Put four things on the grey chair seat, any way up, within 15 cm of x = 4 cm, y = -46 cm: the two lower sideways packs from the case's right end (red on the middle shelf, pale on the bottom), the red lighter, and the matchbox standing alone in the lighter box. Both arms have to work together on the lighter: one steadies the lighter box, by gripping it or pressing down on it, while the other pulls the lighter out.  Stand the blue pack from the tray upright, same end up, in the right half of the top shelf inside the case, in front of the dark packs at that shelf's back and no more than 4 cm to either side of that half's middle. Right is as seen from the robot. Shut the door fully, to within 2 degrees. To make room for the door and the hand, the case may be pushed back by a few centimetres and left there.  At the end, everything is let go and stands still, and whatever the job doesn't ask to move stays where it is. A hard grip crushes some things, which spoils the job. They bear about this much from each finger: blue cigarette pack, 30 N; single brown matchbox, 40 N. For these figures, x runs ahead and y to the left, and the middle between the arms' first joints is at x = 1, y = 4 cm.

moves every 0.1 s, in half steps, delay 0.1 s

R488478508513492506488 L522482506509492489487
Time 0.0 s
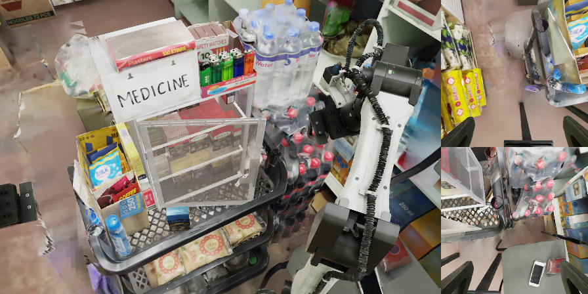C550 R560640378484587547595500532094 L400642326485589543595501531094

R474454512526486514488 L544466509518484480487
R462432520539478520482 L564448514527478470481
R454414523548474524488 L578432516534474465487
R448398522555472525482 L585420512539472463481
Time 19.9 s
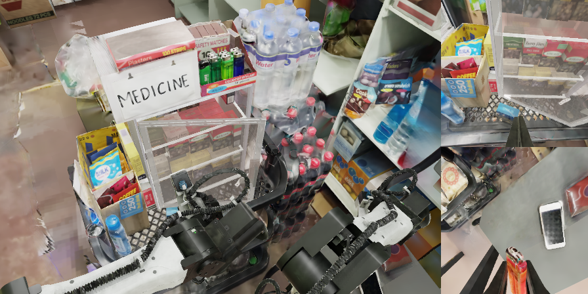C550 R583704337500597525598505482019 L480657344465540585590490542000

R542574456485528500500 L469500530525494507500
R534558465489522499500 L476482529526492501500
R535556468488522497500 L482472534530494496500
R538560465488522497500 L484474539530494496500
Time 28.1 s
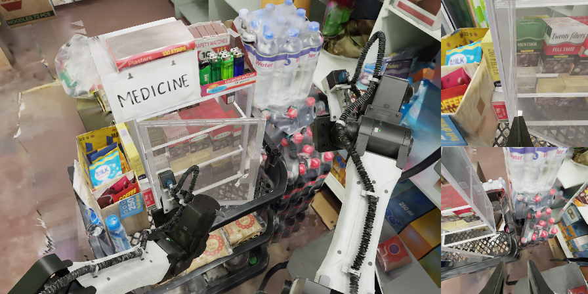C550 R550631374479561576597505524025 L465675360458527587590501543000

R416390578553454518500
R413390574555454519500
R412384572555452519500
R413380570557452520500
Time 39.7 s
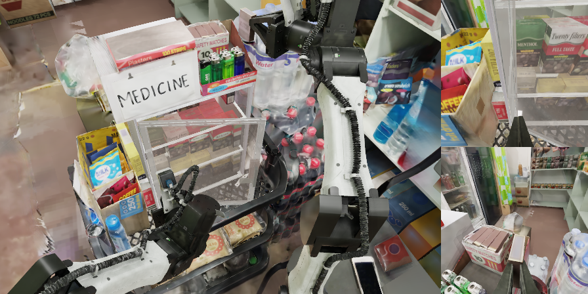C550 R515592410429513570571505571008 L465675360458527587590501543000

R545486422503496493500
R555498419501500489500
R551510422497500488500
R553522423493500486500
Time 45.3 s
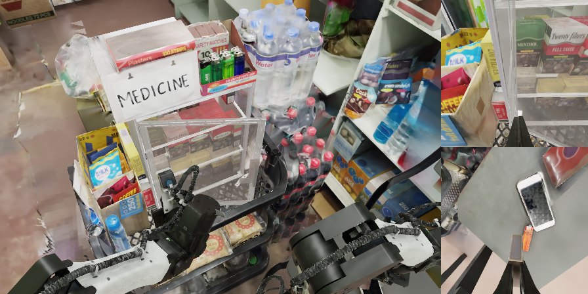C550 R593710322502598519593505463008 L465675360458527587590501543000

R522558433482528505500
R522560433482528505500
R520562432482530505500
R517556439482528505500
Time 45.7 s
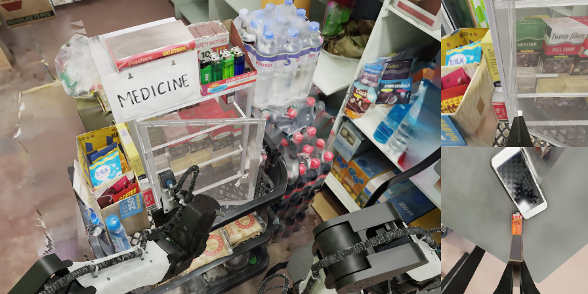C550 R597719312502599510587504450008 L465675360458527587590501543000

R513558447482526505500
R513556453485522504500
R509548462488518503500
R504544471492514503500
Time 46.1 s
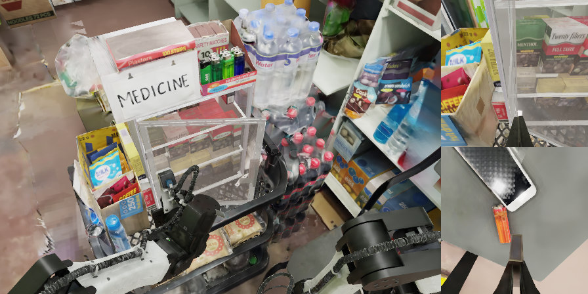C550 R599728305499600503580503440008 L465675360458527587590501543000

R502538481496510500500
R496538485495508502500
R492530488497506503500
R492526490497504503500
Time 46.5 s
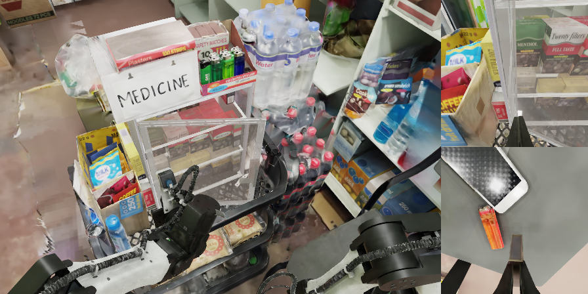C550 R601734302500600501578501437008 L465675360458527587590501543000

R493524492
R488526492
R486526492498504504500
R485524493498504504500
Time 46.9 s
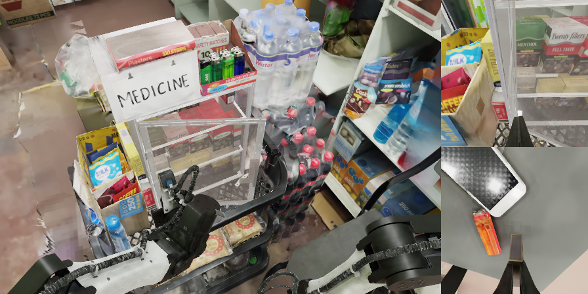C550 R602737302500600500578500437007 L465675360458527587590501543000

R488524492498504504500
R488518492497504505500
R487512494497504505500
R485508493497504505500
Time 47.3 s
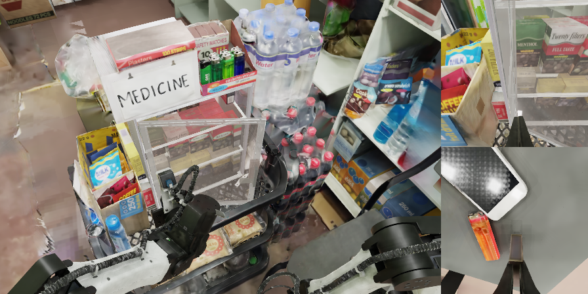C550 R601739302501600500578500437007 L465675360458527587590501543000

R487506494498504504500
R485506493497504505500
R485506493499504506500
R485506495499502506500
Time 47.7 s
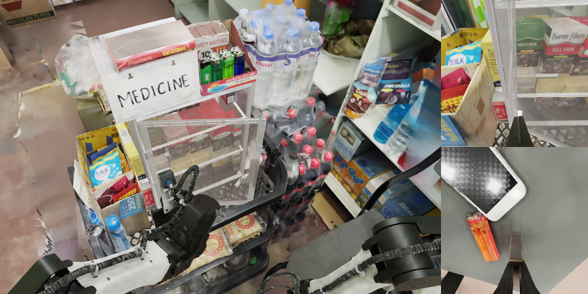C550 R602739302501600500577499437007 L465675360458527587590501543000

R485504495
R488502497
R492502498
R496500498
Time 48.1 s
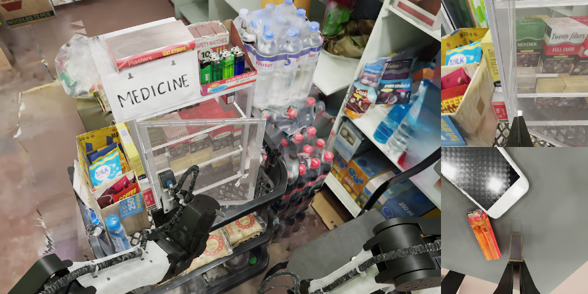C550 R600740301500600500577500436007 L465675360458527587590501543000

R496500500
hold
hold
hold
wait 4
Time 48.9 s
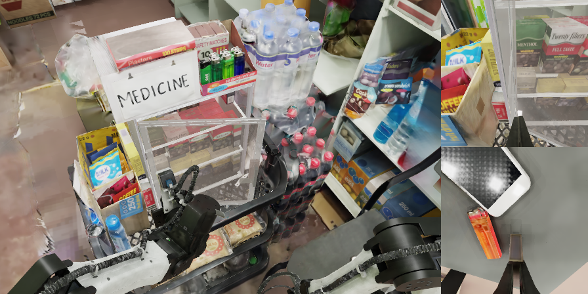C550 R600740301498600500577501436007 L465675360458527587590501543000

hold
hold
R502500501500500500538
R502500501500500500538
R502500501500500500522
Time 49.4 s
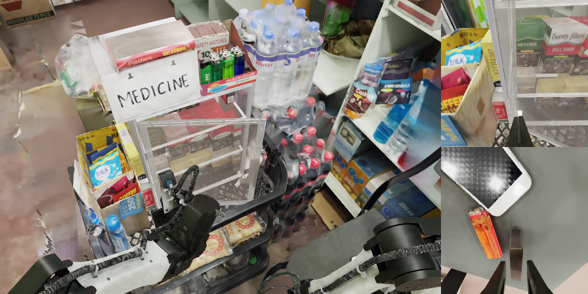C550 R600740301498600500577501436034 L465675360458527587590501543000

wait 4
R504498500
R503460503
R502422505
R501390516503496495500
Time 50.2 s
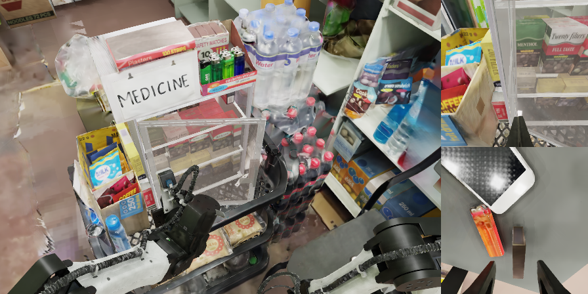C550 R598739301496600499577503436045 L465675360458527587590501543000

R504374526507494490500
R484384550513484491500
R465398567520476496500
R455406589527468495495
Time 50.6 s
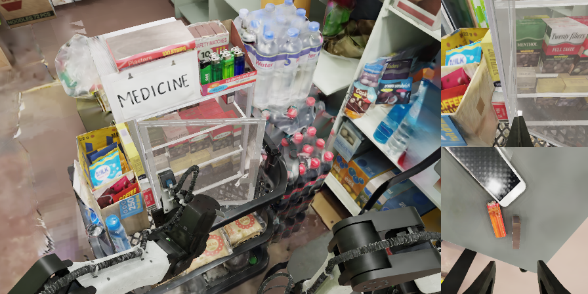C550 R600722304503600501579498439045 L465675360458527587590501543000

R454408600534464494495
R458406606538460489495
R461404608539460487500
R461402610539458487495
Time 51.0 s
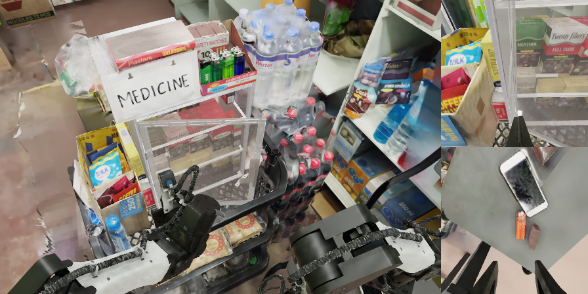C550 R593709317505599513589501454039 L465675360458527587590501543000

R460402611541456488500
R455406612542456491500
R449408611541456492500
R448416604538460493500
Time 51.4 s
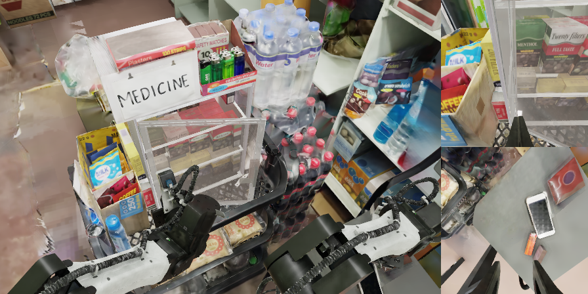C550 R586697332505596529597502474035 L465675360458527587590501543000

R450422598537464495500
R459430585535470496500
R457434584534470498500
R454432585534470498500
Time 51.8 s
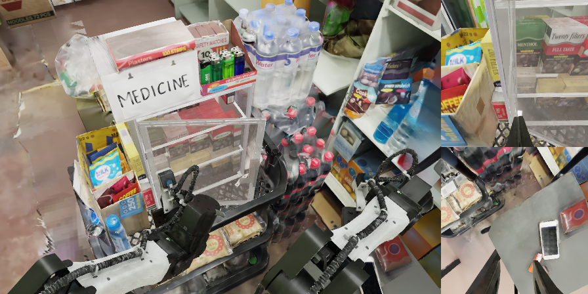C550 R579689345499592540600504493035 L465675360458527587590501543000

R454432585533470500500
R454430587535470501500
R451430588534470502500
R450436585533470504500
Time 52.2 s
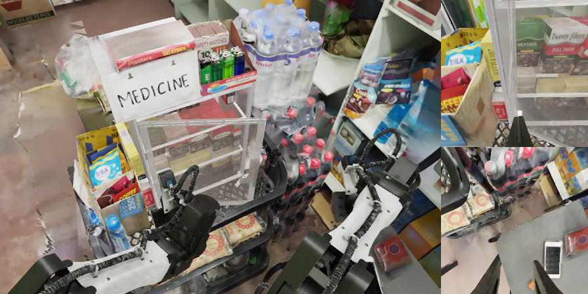C550 R572683354492588547600504509035 L465675360458527587590501543000

R449438587533470504500
R450436589535468505500
R455434589536468503500
R454430595540466503500
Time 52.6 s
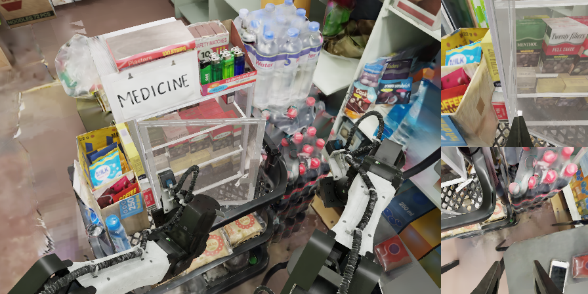C550 R563679363481584550597507524035 L465675360458527587590501543000

R449428597544464505500
R457434584542470504500
R452438579545468507500
R449438578549464509500
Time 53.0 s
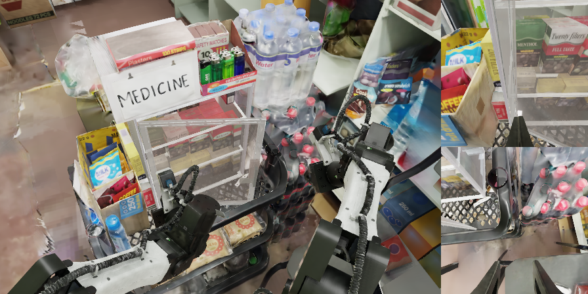C550 R557675372471579554592509537035 L465675360458527587590501543000

R441442576555460514500
R437444570558456518500
R438450559561456521500
R433464546558454522500
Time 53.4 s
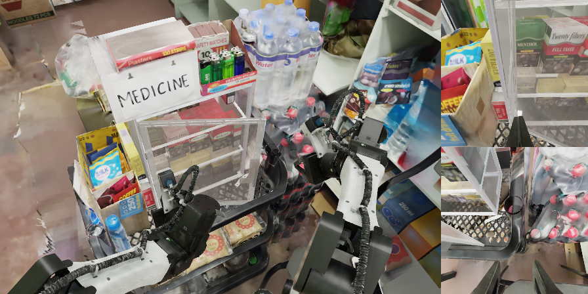C550 R550671380457568560586510550035 L465675360458527587590501543000

R430476538556454526500
R429472535559456525500
R426470536561460526500
R423468537563462527500
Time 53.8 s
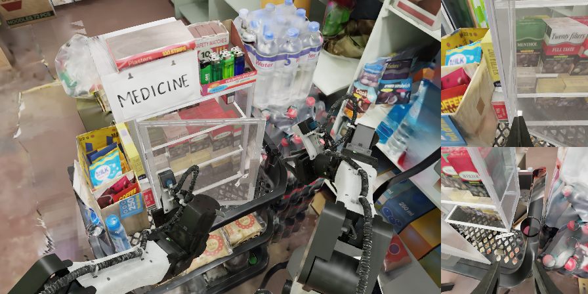C550 R542673384440551561576512564035 L465675360458527587590501543000

R422468541560470528500
R428468542554478527500
R439460538551482523500
R451452535546486519500
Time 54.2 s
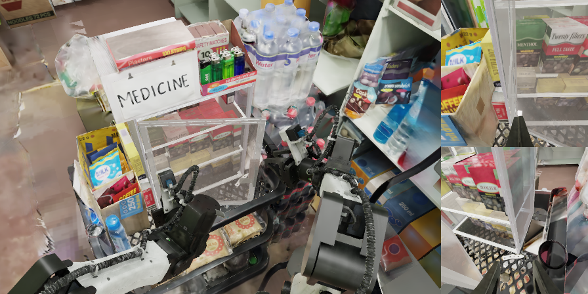C550 R531678388428533561567512573035 L465675360458527587590501543000

R458450529544490514500
R462452520541490512500
R467458514535490510500
R471460511532492508500
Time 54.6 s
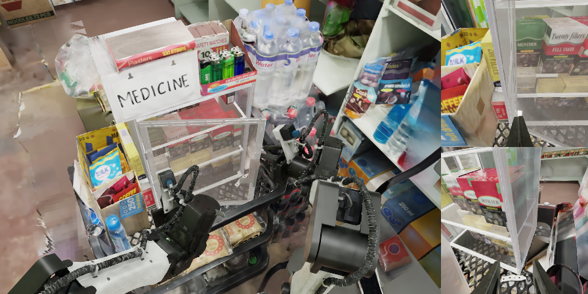C550 R526677392425521563566510575035 L465675360458527587590501543000

R472462507531492505500
R472466505529492504500
R474472504527494504500
R479472502525496503500
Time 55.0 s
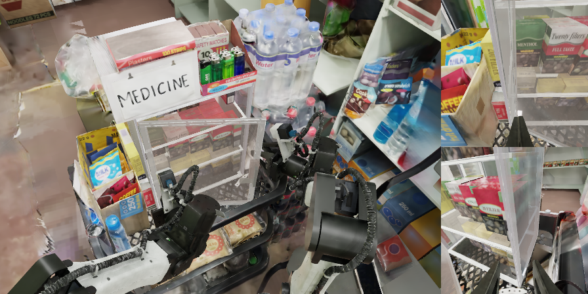C550 R523676394423515563564509576035 L465675360458527587590501543000

R485472500523496502500
R489470499522498499500
R490472498521498498500
R491474496519498498500
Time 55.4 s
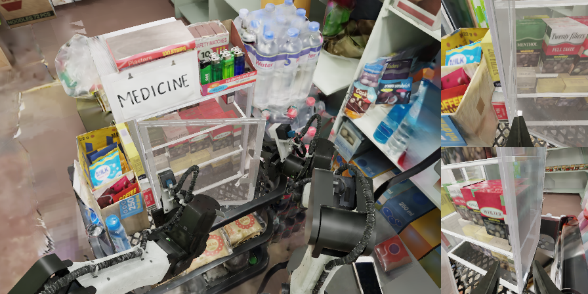C550 R522676395423511563564508577035 L465675360458527587590501543000

R491478496517498497500
R493478497517498497500
R496480498514498498500
R498482499512498497500
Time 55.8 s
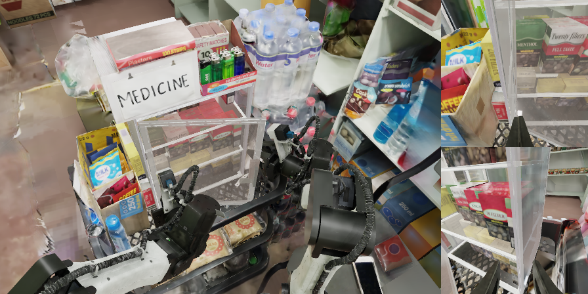C550 R521675394422510562563505578035 L465675360458527587590501543000

R500486500508500497500
R500492500
R500492500
R500494500
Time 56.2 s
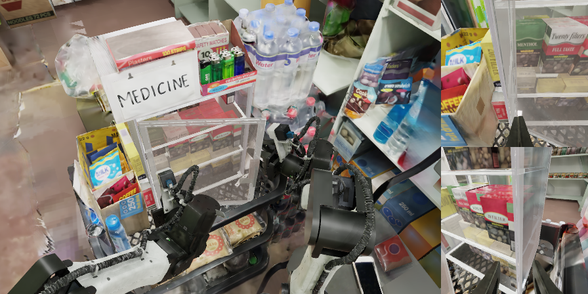C550 R521674395422508562563503578035 L465675360458527587590501543000

R500494500
R500494500
R500494500
hold
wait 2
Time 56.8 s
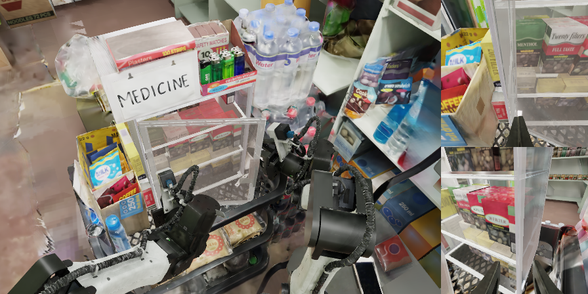C550 R521673394422508563563501578035 L465675360458527587590501543000

hold
R488502512 L498500504
R476502524 L497500507
R470502532499502502500 L496502509
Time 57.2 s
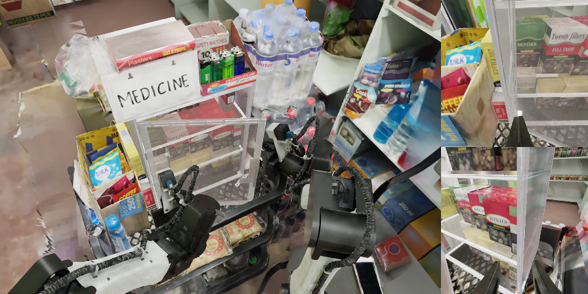C550 R519673394422508562562501578035 L465675360458527587590501543000

R476502542499508502500 L495502511
R488506541497520503500 L493502515
R496504538497530503500 L495504515
R502500534498538504500 L495506515
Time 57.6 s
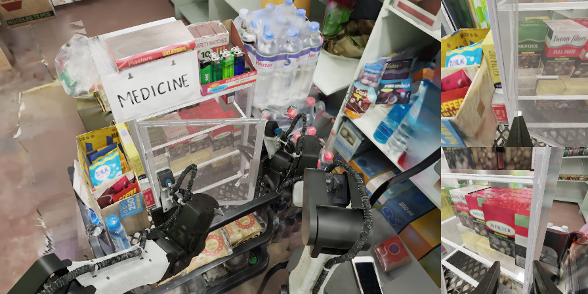C550 R514673397423509563564500577035 L464675361458527587590500544000

R508500526500544504500 L497508516
R514500517500536504500 L497506516
R517492512502526505500 L496506518
R517488512502516505495 L498506519
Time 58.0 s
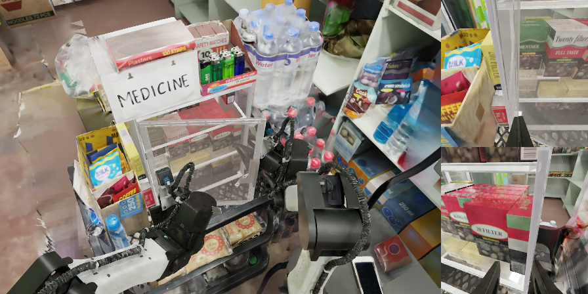C550 R513675400434511574575500567035 L463675362458527586590500544000

R513488506502510505495 L498504519
R507488503502506505492 L498504519
R504490500502504505492 L498500519
R504492500502502505492 L498500519
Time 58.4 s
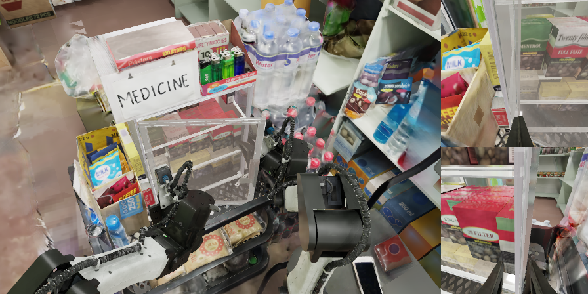C550 R514674401437510577578500563026 L462676364457527586590501544000

R503494499503502503492 L500500520
R496494509501500503492 L496498529
R490498517502500501492 L491496538
R484500526500500500493 L491492544
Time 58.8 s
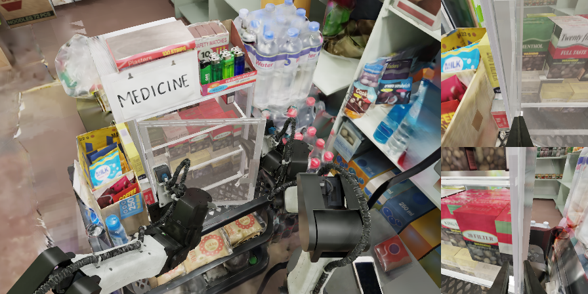C550 R514673401438508578578501562015 L461676365457528586590502544000

R479500532500500500495 L490490546
R474500537500496500495 L493490545
R472502533500494500495 L490490550503504497500
R470502532500492500495 L488488550504504495500
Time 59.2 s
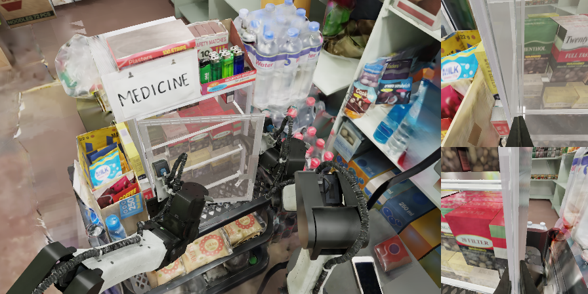C550 R514673404441508580581501559007 L459676368456528586590504544000

R471502524500490500495 L491488544505502494500
R469502519498488499506 L489486543505502494500
R467502518498488499500 L485486546507502494500
R465502519498486499500 L485486548507502494500
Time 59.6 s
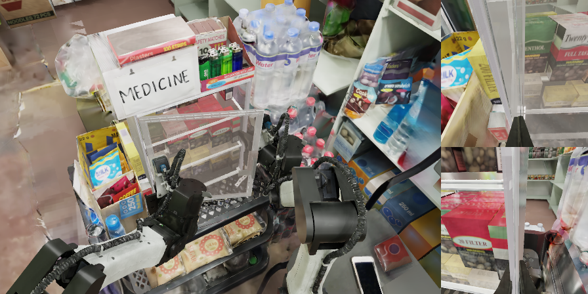C550 R514673407443508582582501557007 L459677370457528586590505543000

R464502521498486499500 L484484550507500494500
R466502517498486499500 L488484545508500493500
R467504514500486500500 L490484542508502493500
R471504511500486500500 L494482537508502493500
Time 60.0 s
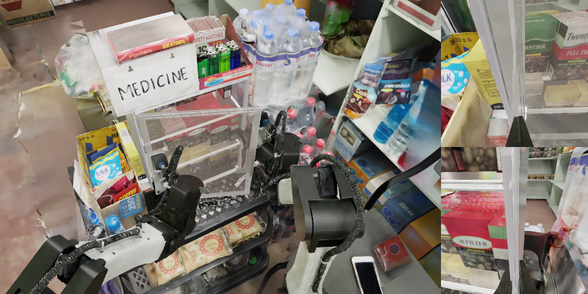C550 R513673409444508582582501557007 L458677372456529585590506544000

R472504509500486500500 L495482535508502493500
R472502509500486500500 L495482535508502493500
R472502509500486500500 L495482535508502493500
R472504509500486500500 L495482535508502493500
R472504509500486500500 L495482535508502493500
R472502509500486500500 L495482535508502493500
R472504509500484500500 L495482535508502493500
R470504513500486500500 L495482535508502493500
R467504514500484500500 L495482535508502493500
R467504518500486500500 L495482535508502493500
R465504519500486500500 L495482535508502493500
R466504517498484499500 L493482534508502493500
